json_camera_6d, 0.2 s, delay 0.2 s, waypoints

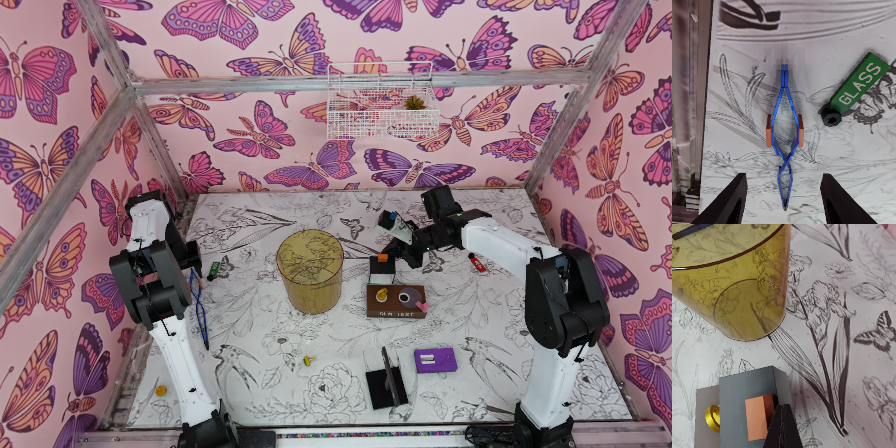R 127 72 913, -71 32 63, 23 -74 63, 0. L -387 140 960, 8 75 66, 93 -30 22, 53. Camera 887, -2 -64 -77
{"right": {"position": [0.127, 0.072, 0.913], "rotation": [-0.667, -0.590, -0.456, 0.228, -0.744, 0.629], "gripper": 0.000}, "left": {"position": [-0.387, 0.140, 0.960], "rotation": [-0.366, -0.592, 0.718, 0.927, -0.302, 0.223], "gripper": 0.053}}

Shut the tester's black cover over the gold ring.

{"right": {"position": [0.121, 0.114, 0.868], "rotation": [-0.670, -0.585, -0.457, 0.229, -0.748, 0.623], "gripper": 0.000}, "left": {"position": [-0.387, 0.140, 0.961], "rotation": [-0.370, -0.588, 0.719, 0.925, -0.303, 0.228], "gripper": 0.054}}
